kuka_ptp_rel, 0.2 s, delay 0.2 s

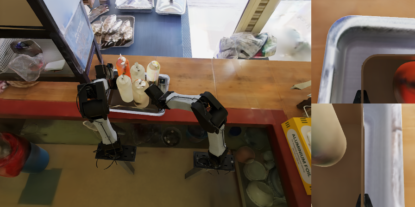R joints 52 115 71 -20 29 46, 341 47 39, 63 2 -78, -1 -100 -3, 2. L joints 17 102 55 -7 12 13, 416 351 41, 60 -3 -80, -1 -100 3, 3. Camera -192 44 947, 47 3 -88, 9 -100 1

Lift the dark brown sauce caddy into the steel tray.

R: PTP_REL {A1 0.18, A2 -0.09, A3 0.12, A4 -0.25, A5 0.01, A6 -0.02}
R: GRIP(0.0)
L: PTP_REL {A1 0.06, A2 -0.01, A3 -0.29, A4 0.15, A5 0.25, A6 0.26}
L: GRIP(0.0)
